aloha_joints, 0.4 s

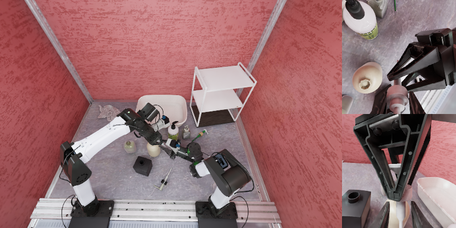R joints 29 96 21 77 -38 -12, 278 -34 175, 40 92 2, 89 -39 23, 31. L joints -43 106 103 -67 16 4, 278 -17 207, 5 -43 -90, -77 -59 24, 30. Camera -110 -89 898, 64 1 -77, 1 -100 0
[-0.753, 1.853, 1.803, -1.167, 0.280, 0.071, 0.33, 0.507, 1.670, 0.359, 1.337, -0.659, -0.211, 0.34]

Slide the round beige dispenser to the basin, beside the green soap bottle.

[-0.752, 1.854, 1.802, -1.169, 0.289, 0.037, 0.22, 0.397, 1.584, 0.254, 1.357, -0.800, -0.213, 0.39]
